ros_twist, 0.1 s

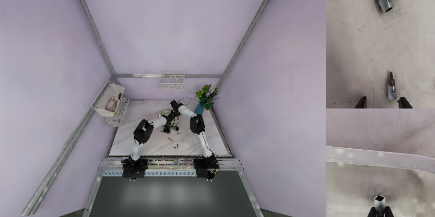R 492 -70 30, 27 3 -96, 9 -100 0, 10. L 295 12 26, 0 -17 -98, -99 16 -3, 37. Camera -127 70 919, 63 0 -77, 0 -100 0

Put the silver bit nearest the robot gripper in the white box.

right_twist: {linear: {x: 0.010, y: 0.003, z: -0.025}, angular: {x: 0.00, y: 0.00, z: 0.00}}
right_gripper: {position: 0.000}
left_twist: {linear: {x: 0.001, y: 0.000, z: -0.025}, angular: {x: 0.00, y: 0.00, z: 0.00}}
left_gripper: {position: 0.038}
